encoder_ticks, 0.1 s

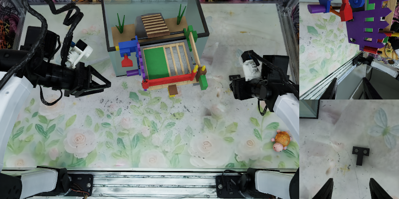R joints -4 82 47 -26 -10 -15, 338 -300 75, 49 14 -86, 23 -97 -2, 58. L joints -6 82 77 -71 51 -13, 260 146 238, 5 -79 -61, -2 -61 79, 41. Camera -1 3 844, 34 2 -94, 1 -100 -2
2000,2984,2580,1754,1939,1883,58,1977,2984,2921,1235,2629,1901,41

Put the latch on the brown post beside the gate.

1994,2990,2550,1814,1979,1925,58,1977,2984,2921,1235,2629,1901,41
